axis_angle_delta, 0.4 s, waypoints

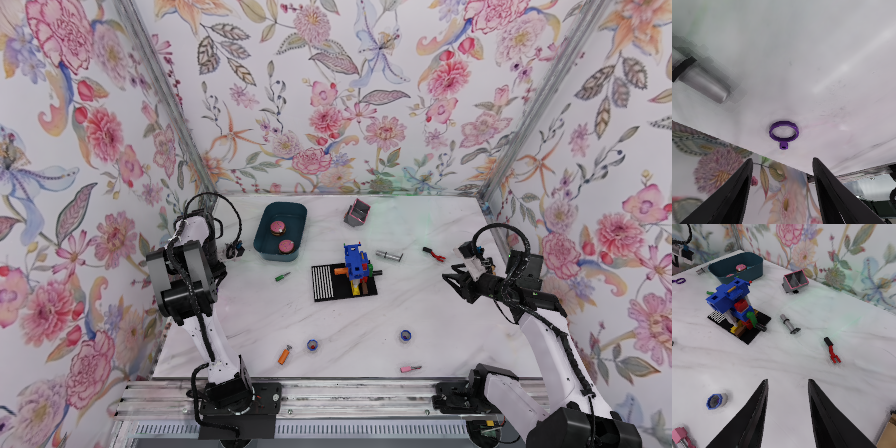R 270 -254 187, 64 52 -57, 63 -78 0, 40. L 318 460 64, -16 19 -97, -73 -69 -1, 63. Camera -124 71 882, 63 -1 -77, 0 -100 1

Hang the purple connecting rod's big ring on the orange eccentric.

right position: 0.0 0.0 0.0; gripper: 4.1
left position: -0.9 0.9 -4.0; rotation: -0.09 0.89 -0.44 1.3; gripper: 6.4
